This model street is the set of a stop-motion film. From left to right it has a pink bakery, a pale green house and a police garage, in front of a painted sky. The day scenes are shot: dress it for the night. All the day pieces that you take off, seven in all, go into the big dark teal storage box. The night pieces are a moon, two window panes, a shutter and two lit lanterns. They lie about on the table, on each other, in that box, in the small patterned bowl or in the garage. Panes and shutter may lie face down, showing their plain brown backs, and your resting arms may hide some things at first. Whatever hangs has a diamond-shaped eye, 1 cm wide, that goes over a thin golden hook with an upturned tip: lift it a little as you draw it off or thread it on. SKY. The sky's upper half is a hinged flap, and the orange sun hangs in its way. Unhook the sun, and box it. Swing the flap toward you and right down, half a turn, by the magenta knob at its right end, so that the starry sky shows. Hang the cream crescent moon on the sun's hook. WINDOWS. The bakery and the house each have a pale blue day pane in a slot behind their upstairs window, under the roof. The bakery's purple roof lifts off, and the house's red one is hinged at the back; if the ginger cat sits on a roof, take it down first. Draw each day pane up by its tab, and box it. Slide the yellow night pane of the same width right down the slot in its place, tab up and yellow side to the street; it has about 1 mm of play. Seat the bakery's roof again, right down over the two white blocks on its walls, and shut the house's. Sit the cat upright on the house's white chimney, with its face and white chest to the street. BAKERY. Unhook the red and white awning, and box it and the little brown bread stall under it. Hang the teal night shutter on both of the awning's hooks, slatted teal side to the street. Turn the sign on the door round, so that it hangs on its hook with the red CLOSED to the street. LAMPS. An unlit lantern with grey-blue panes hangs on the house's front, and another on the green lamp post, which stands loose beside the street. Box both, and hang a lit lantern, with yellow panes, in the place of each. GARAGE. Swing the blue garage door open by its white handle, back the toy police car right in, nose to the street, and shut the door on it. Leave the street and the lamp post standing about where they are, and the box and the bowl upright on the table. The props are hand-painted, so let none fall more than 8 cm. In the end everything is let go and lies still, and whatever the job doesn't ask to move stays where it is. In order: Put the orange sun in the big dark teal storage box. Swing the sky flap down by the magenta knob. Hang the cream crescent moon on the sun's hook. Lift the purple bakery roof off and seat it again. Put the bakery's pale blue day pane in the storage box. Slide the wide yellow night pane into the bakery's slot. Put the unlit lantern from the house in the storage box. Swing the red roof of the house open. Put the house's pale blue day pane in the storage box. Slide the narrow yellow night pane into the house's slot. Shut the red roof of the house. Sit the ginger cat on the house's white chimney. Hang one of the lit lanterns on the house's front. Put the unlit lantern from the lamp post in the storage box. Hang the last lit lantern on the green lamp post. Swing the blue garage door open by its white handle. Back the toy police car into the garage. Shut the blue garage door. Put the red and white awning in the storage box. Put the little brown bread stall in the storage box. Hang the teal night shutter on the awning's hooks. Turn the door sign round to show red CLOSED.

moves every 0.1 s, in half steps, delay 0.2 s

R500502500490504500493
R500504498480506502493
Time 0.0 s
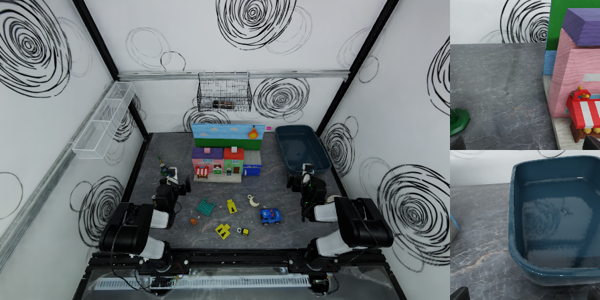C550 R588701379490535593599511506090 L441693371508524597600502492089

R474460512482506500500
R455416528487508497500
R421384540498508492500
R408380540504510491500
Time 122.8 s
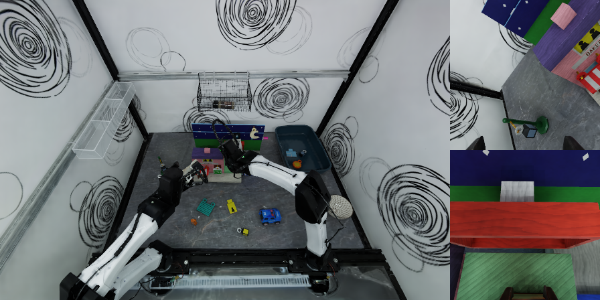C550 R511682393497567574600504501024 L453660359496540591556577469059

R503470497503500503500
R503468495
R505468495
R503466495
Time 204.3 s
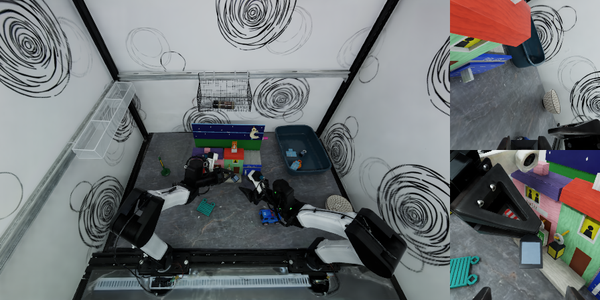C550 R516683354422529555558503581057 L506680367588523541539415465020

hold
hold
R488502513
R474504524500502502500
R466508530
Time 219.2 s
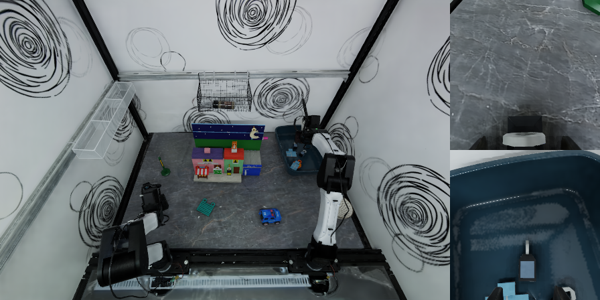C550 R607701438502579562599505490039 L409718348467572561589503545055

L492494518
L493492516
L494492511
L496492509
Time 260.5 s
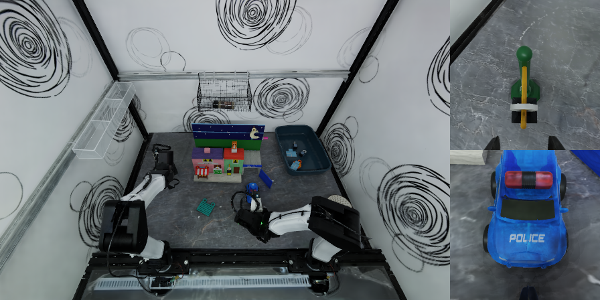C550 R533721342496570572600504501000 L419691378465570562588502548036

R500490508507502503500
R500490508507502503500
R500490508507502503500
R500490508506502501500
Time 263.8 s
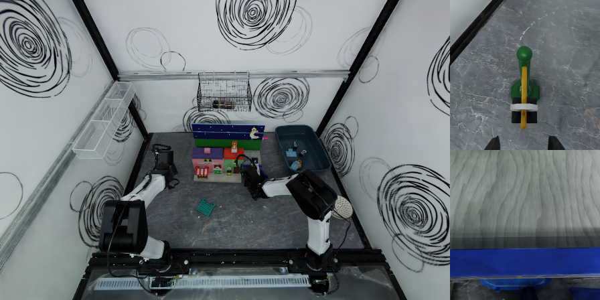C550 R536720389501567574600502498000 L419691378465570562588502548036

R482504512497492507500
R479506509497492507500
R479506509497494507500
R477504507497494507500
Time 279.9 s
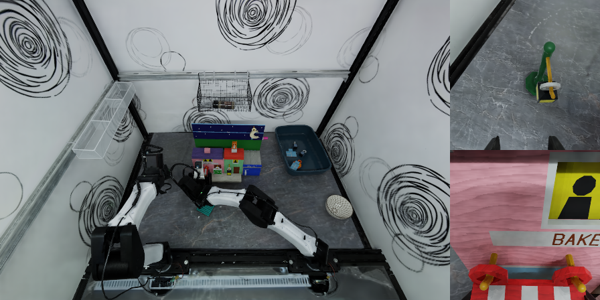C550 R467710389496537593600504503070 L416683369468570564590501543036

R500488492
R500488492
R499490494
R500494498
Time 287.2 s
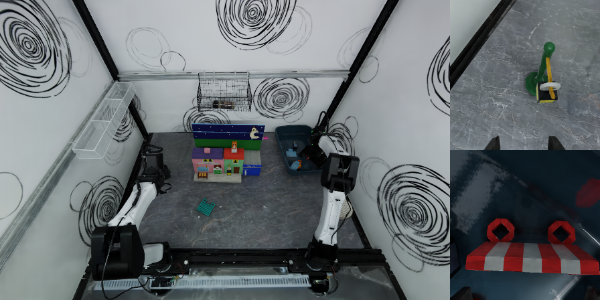C550 R622720407513598518562506422086 L416683369468570564590501544036

R488370492505500497500
R492340500513500493500
R482348481516502488500
R468374458517502484500
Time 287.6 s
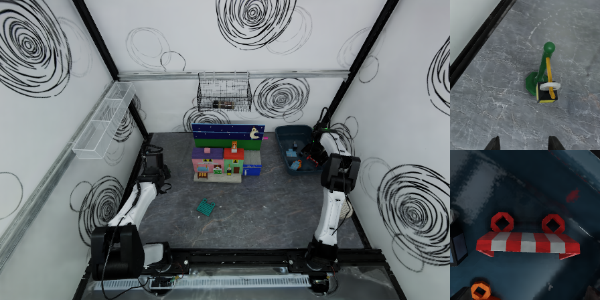C550 R622706408514597520563507422086 L416683369468570564590501544036

R441412416514500479500
R424440394517500474500
R406454387522494469500
R398450395530490467500
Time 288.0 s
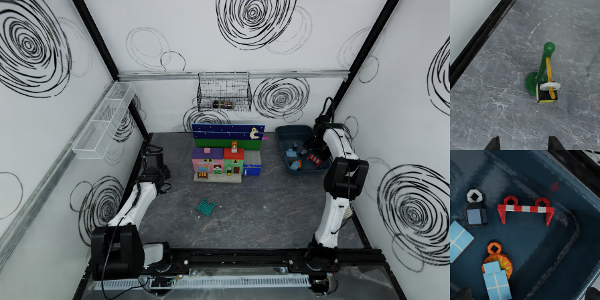C550 R611696392520596522566503425086 L416683369468570564590501544036

R385452414536478468500
R376460426539470471500
R364472439539462473500
R358482449538456477500
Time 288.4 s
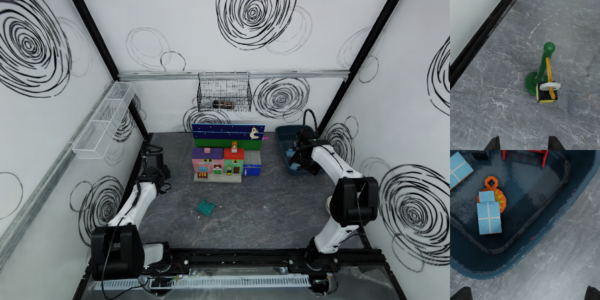C550 R589692375527589536580500440086 L416683369468570564590501544036

R352486460539454479500
R348486469539452483500
R345494474540454485500
R344502476538456488500
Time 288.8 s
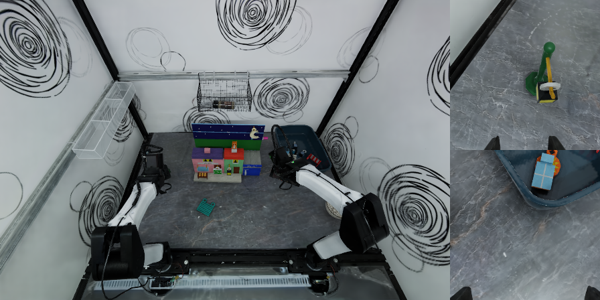C550 R565693367521583552594498466086 L416683369468570564590501544036

R339494481541462493500
R333490487543466499500
R332490489542474503500
R331486493543480509500
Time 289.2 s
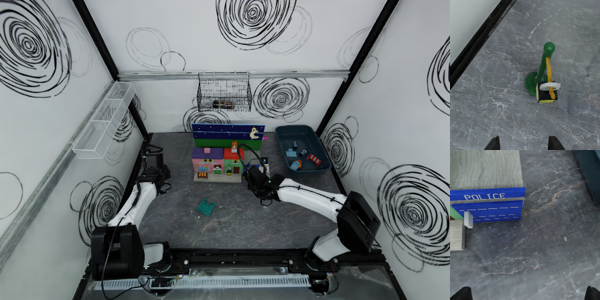C550 R536695361508574567600494495086 L416683369468570564590501544036

R329486502544488513500
R331492504540494514500
R335500515538502516500
R339506522537508519500
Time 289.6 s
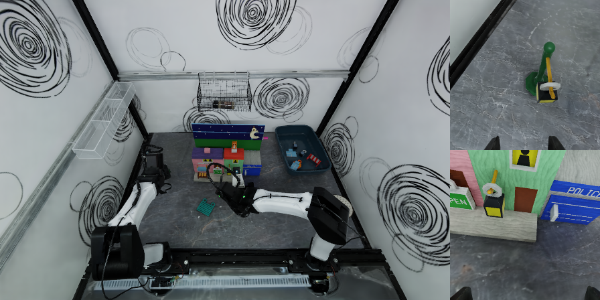C550 R504700358496563578599494510086 L416683369468570564590501544036

R352516534532514518500
R361524540530518516500
R383522544526518517500
R403520543522516516500
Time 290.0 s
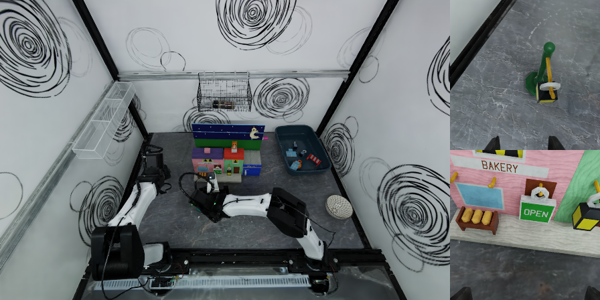C550 R476706364493553585600499508086 L416683369468570564590501544036

R447518548515512511500
R480520558510510508500
R505514544509508502500
R512508538508508500500
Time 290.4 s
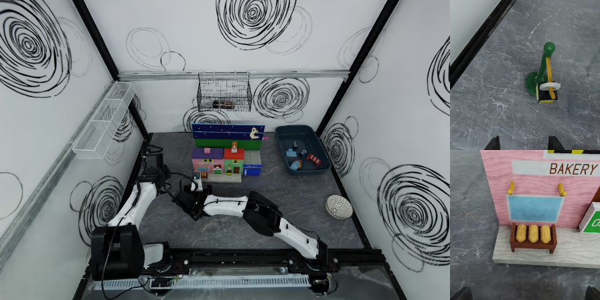C550 R466712370494549587600504505086 L416683369468570564590501544036

R507498523507506503500
R498492509507504505500
R495488503507502505500
R495490503507502505500
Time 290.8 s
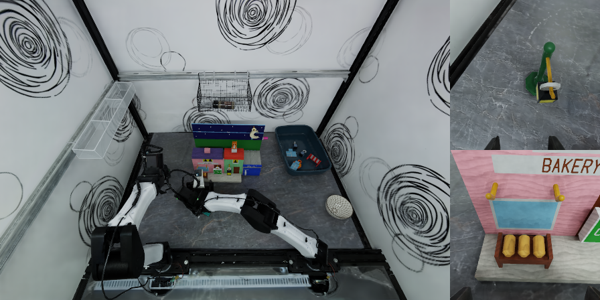C550 R468714375497549587600502502086 L416683369468570564590501544036

R497490503507502505500
R497492503507502505500
R498492500507502503500
R502496500
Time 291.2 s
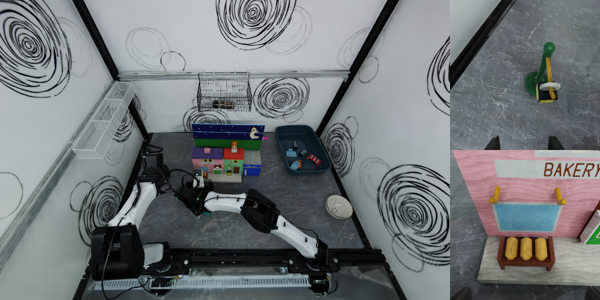C550 R467713375496548588600504503086 L416683369468570564590501544036

hold
R503504497
R503506495
R503506495
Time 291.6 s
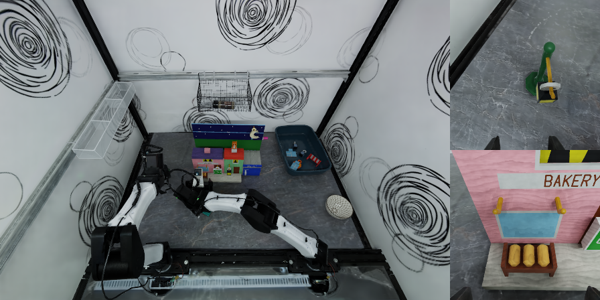C550 R467712376496545589600505502086 L416683369468570564590501544036

R503506497
R504504499
hold
hold
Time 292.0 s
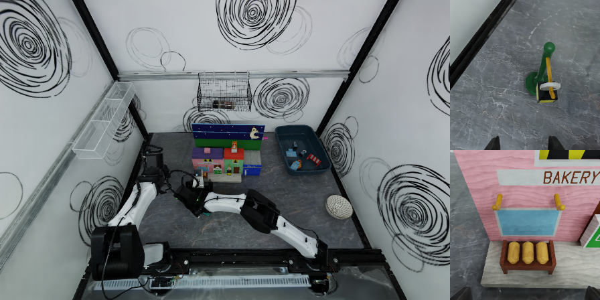C550 R467713375496546589600504502086 L416683369468570564590501544036

hold
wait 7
R498504519
R498508537
R495514544
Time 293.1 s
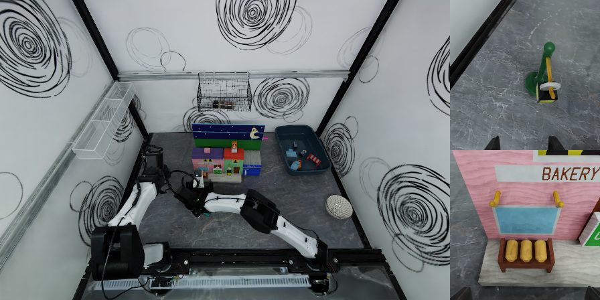C550 R467713375496546589600504502086 L416683369468570564590501544036

R494518550
R493522542
R487518534499496504500
R484514528499496506500
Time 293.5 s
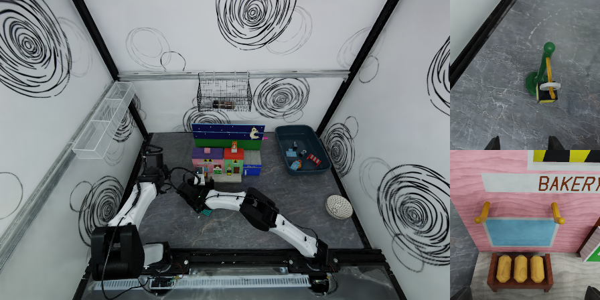C550 R469715382499545589600502500086 L416683369468570564590501544036

R482512529499496506500
R483510526499496506500
R487510523499498506500
R487508515499498506500
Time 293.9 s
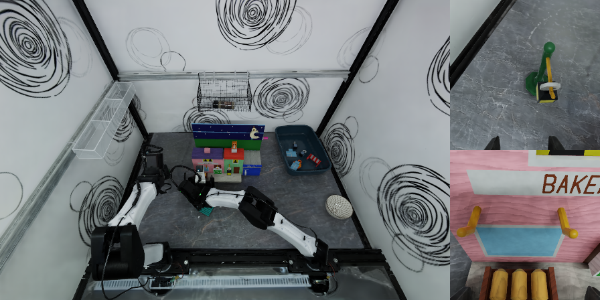C550 R469717385498545589600502501086 L416683369468570564590501544036

R486506511497496507500
R487504507497496507500
R487504507499496506500
R487504507499498506500
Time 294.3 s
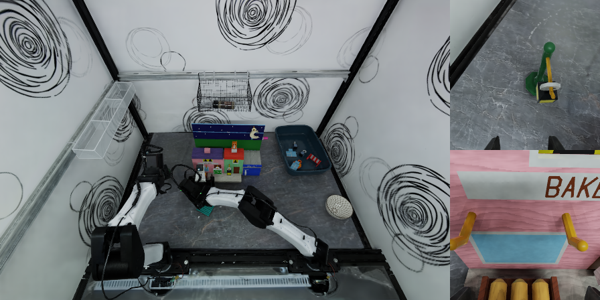C550 R469717386498545589600502501086 L416683369468570564590501544036

R489504506
R491504506
R495504503
R497502503
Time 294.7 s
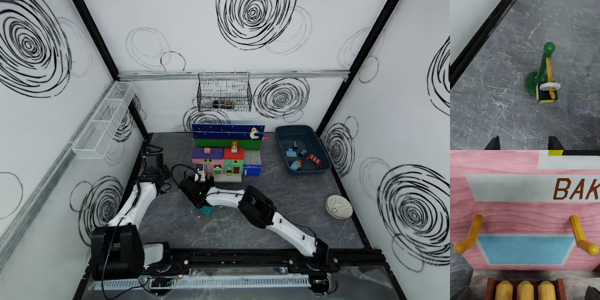C550 R467718387497545589600504502086 L416683369468570564590501544036

hold
hold
R500498500500500500460
R500500500500500500460
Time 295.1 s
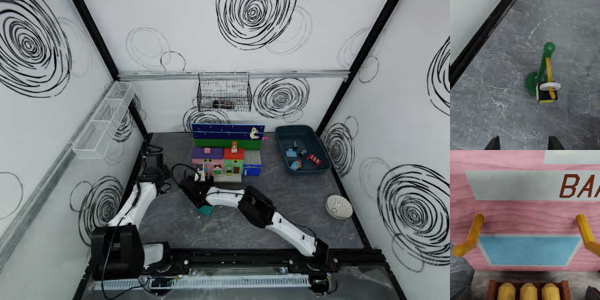C550 R467718387496545589600505502077 L416683369468570564590501544036

R500500500500500500460
R500500500500500500460
R500500500500500500460
R500500500500500500460
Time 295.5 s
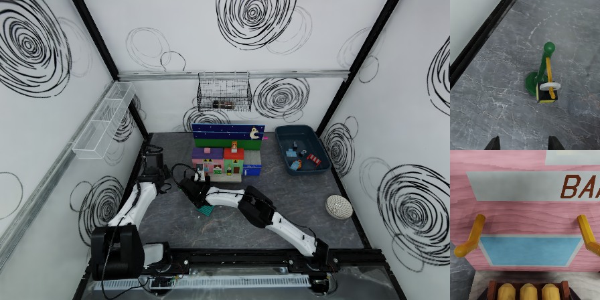C550 R467718387496545589600505502051 L416683369468570564590501544036

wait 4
R503482485500500498490
R506462472501502496490
R509450449502500502490
R514438432503500505490
R539404434505500522490
R557370453508500537490
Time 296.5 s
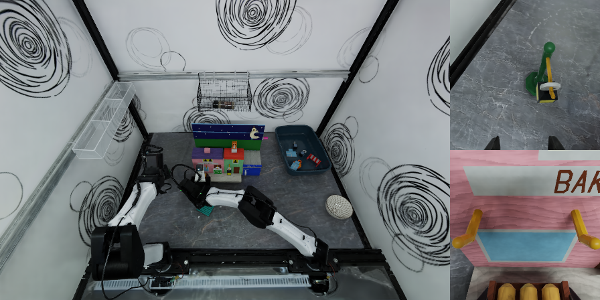C550 R469718383496547588600503502051 L416683369468570564590501544036

R589340467510502547490
R601322474514500554490
R609328473512500555490
R613346465510498549490
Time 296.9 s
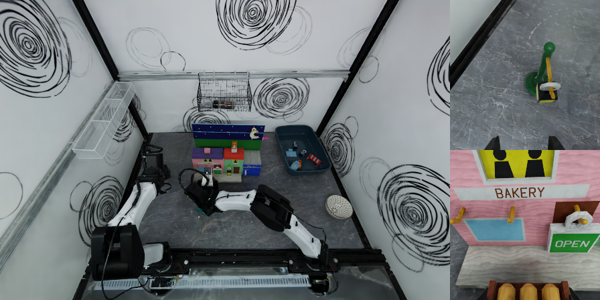C550 R481702374490545589599515503051 L416683369468570564590501544036

R623372474506496538490
R637394481504494526490
R655428497498498509490
R663456506494498493490
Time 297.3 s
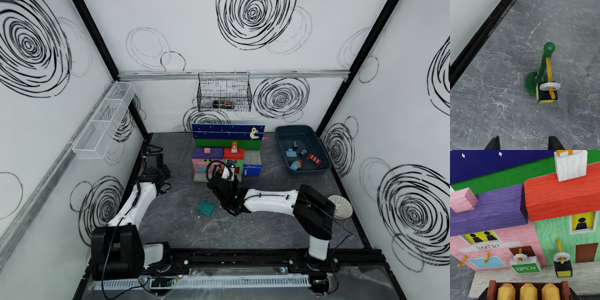C550 R505679371482539590593536503051 L416683369468570564590501544036

R663484518490500482490
R663506524486502472490
R659522533483504469490
R655532536481504467490
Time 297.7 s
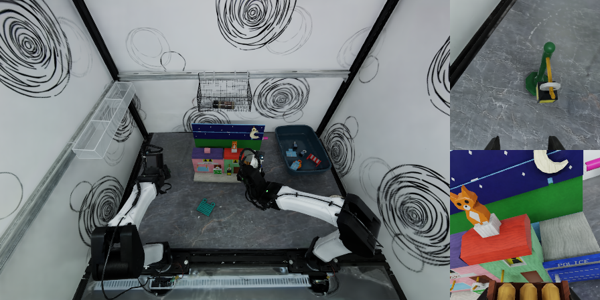C550 R529673376489541591594533497051 L416683369468570564590501544036

R648534544479504468490
R642528551479504470490
R640526552478502474490
R639528556477502476490
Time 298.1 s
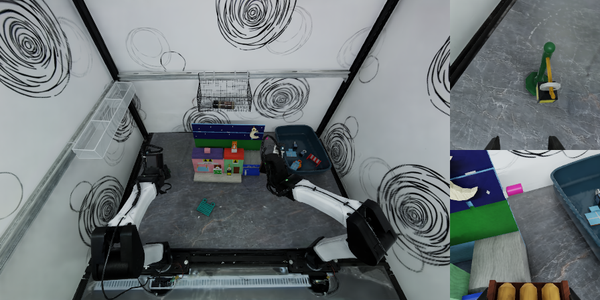C550 R558678386505550587597519484051 L416683369468570564590501544036

R632528564475500481490
R627530569474498485490
R619534577473494489490
R614538582470490492490
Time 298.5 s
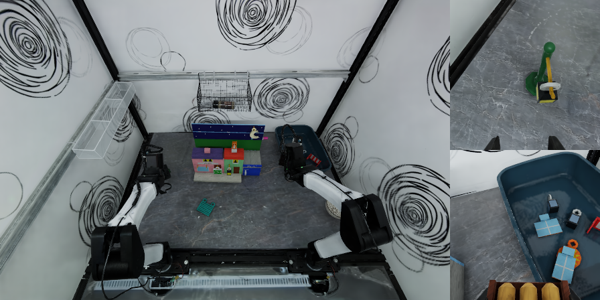C550 R588685399519561577596506472051 L416683369468570564590501544036

R601544589469486498490
R592548593466484503490
R579552600465482510490
R569554602464480514490
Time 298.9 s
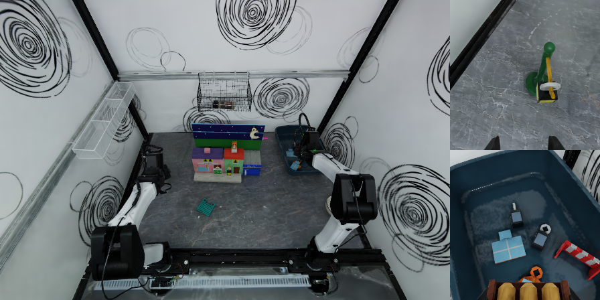C550 R609692416520571568596501471051 L416683369468570564590501544036

R557546592472480514490
R548538580476482513490
R531544557484484510490
R522550544489488506490
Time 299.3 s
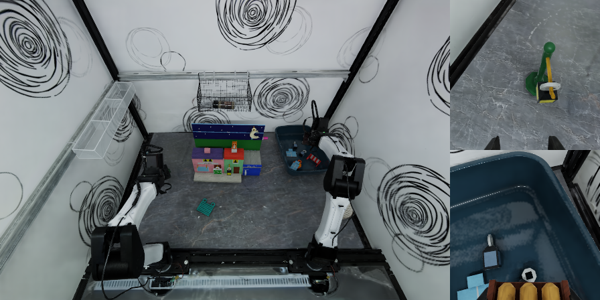C550 R621698434514577562596503474051 L416683369468570564590501544036

R501586522493490506490
R489610515498490502490
R485600507502492502490
R487580507504492501490
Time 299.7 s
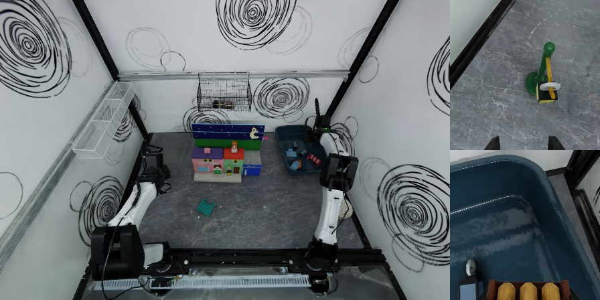C550 R625712440511580559597504477051 L416683369468570564590501544036

R488542511506494501490
R489514515508494500490
R490502510506494499490
R489504504
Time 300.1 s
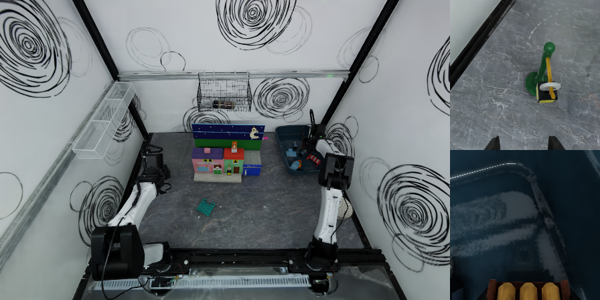C550 R625719441510579560597505477051 L416683369468570564590501544036

R488508501
R487510499
R489510498
R491510496
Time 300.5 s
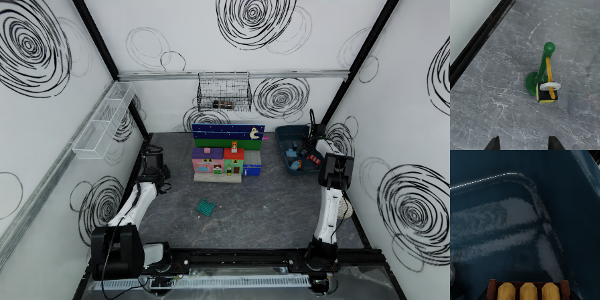C550 R625719441510579561597504478051 L416683369468570564590501544036

R493510495
R495504497
hold
hold
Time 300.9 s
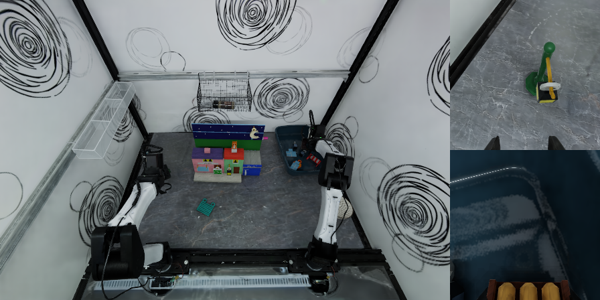C550 R624720440509579560598505479051 L416683369468570564590501544036

hold
R498498500500500500518 L511514473483510508540
R498498500500500500518 L521528444466518515540
R497464484498500500516 L555536421444536516534
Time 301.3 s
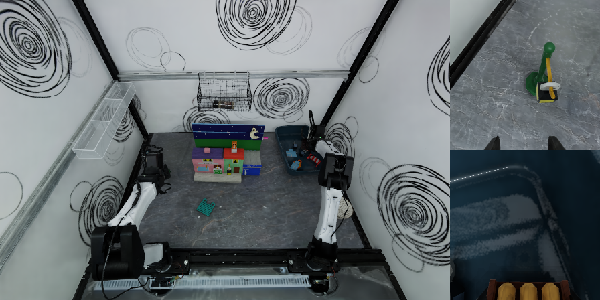C550 R624720441509579560598505479052 L416683369468570564590501543054

R493432467496500501500 L587544410427552514513
R495394466 L613548406416562510507
R499352476504502499500 L623546408413568506500
R502358491508502498500 L631554404407568506500
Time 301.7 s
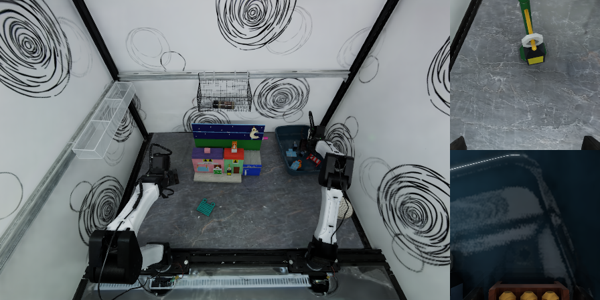C550 R623718436508582557598505479068 L430688360477585548597518516088

R503386495506502499500 L630558401405568506500
R503424497504502499500 L630554401404566508500
R503452493 L628548401404564510500
R503458495 L620540409409556513500
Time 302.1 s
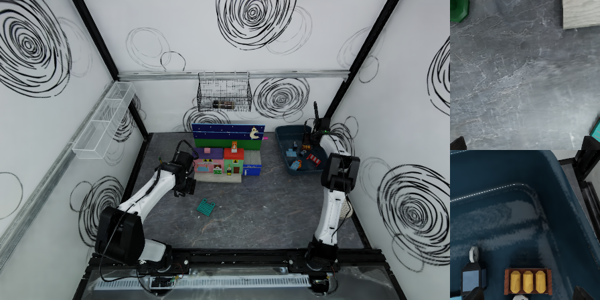C550 R623706437509580559598505479068 L454696351485598516594519472088

R504456499 L611534417413548515500
R504454501506502499500 L587522436426530510500
R504458501506502499500 L568512453436516506500
R504460501506502499500 L535496480454498496500
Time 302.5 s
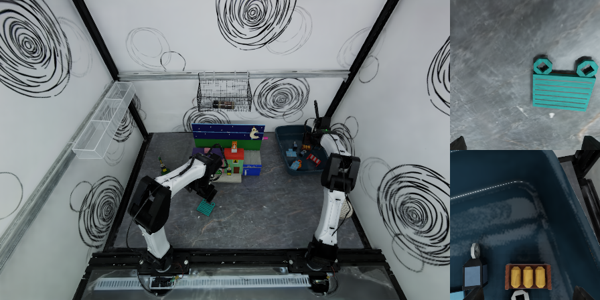C550 R623706436508581558598505479068 L475704346481597487583509445088

R504460501506502499500 L513486501469484488500
R504460501506502499500 L495508495478484491500
R502466502506500499500 L486534484481488496500
R502480502 L486542464478496503500
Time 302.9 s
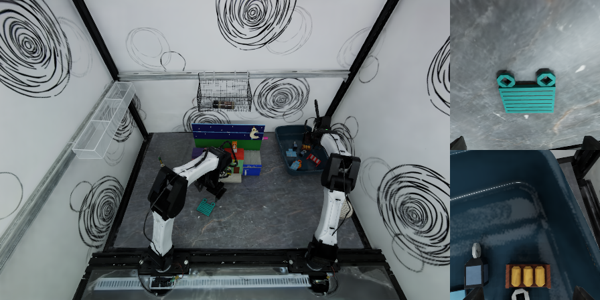C550 R623702436509580559598505479068 L478703350487597480586500449088

L484540452475500505500
R500510500 L487524460478500505500
R500512500 L491516467480500504500
R500512500 L492510471482500504500
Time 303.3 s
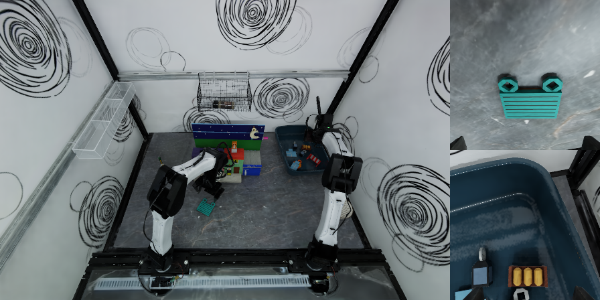C550 R623699437509579561598505480068 L477707348487596476586499449088

R500512500 L492510471482500504500
R500512500 L492510471482500504500
R500510500 L492510471482500504500
R500510500 L492508473482500504500
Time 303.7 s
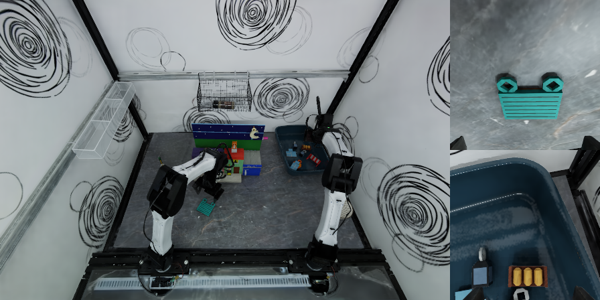C550 R623699437509579561598505480068 L477708348487596475586499449088

R500510500 L491504477487500505500
R500510500 L493498485492500502500
R500510500 L496496491
R500510500 L497496497
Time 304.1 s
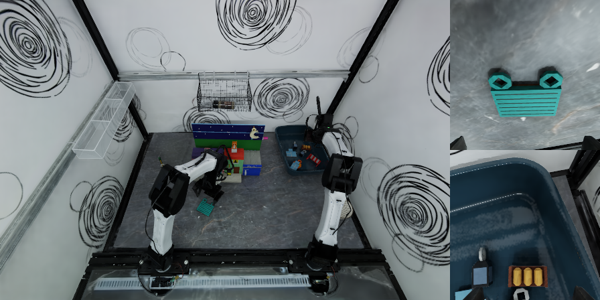C550 R623699437509579561598505480068 L476709344486594469586497449088

R500510500
R500510500 L500496502
R500510500 L501496504
R500510500 L501496504
